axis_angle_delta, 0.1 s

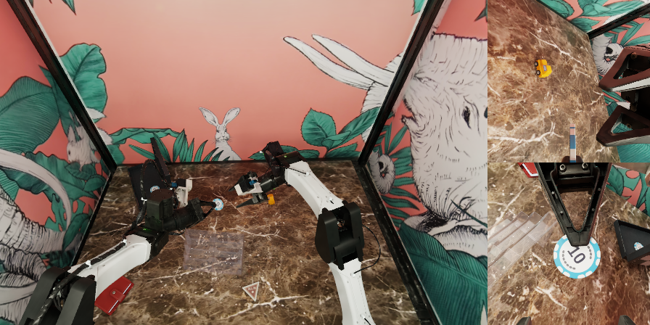R 411 5 197, -16 87 -47, 83 38 40, 55. L 383 83 194, 57 -75 -34, -20 -52 83, 2. Camera -91 -18 893, 69 0 -73, -2 -100 -2

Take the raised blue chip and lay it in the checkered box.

right position: 0.7 -1.5 -1.9; rotation: -0.65 0.40 -0.65 12.5; gripper: 5.6
left position: 0.5 3.0 0.3; rotation: -0.13 0.57 0.81 5.9; gripper: 0.0
